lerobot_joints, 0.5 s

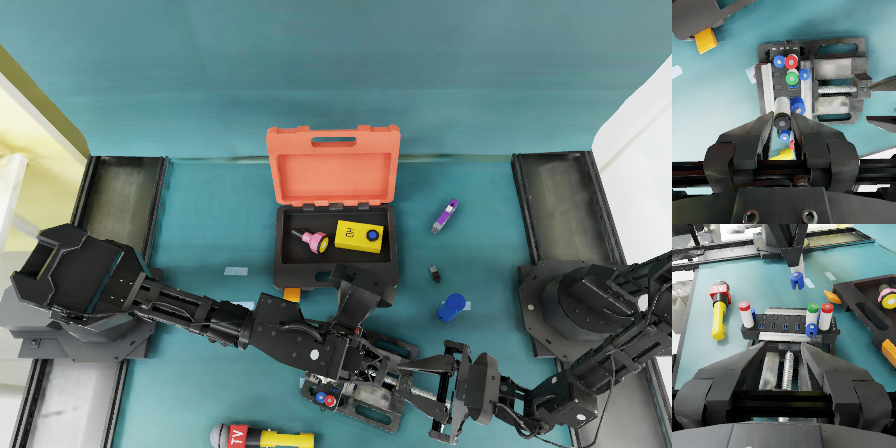R joints 48 7 50 76 -62 -31, -140 -105 124, 26 92 -30, 96 -28 -2, 33. L joints -16 25 -22 11 89 -84, -96 1 172, 19 -2 -98, -40 -91 -6, 17. Camera -202 -7 873, 42 1 -91, 0 -100 -2
{"right_j1.pos": 47.9, "right_j2.pos": 7.1, "right_j3.pos": 50.4, "right_j4.pos": 76.2, "right_j5.pos": -61.7, "right_j6.pos": -31.4, "right_grip.pos": 43, "left_j1.pos": -16.3, "left_j2.pos": 25.0, "left_j3.pos": -22.3, "left_j4.pos": 10.9, "left_j5.pos": 88.9, "left_j6.pos": -83.7, "left_grip.pos": 22}

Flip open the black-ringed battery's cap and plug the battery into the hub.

{"right_j1.pos": 48.6, "right_j2.pos": 7.3, "right_j3.pos": 51.1, "right_j4.pos": 77.1, "right_j5.pos": -61.5, "right_j6.pos": -31.8, "right_grip.pos": 44, "left_j1.pos": -14.0, "left_j2.pos": 25.5, "left_j3.pos": -16.8, "left_j4.pos": 2.6, "left_j5.pos": 79.8, "left_j6.pos": -84.5, "left_grip.pos": 0}
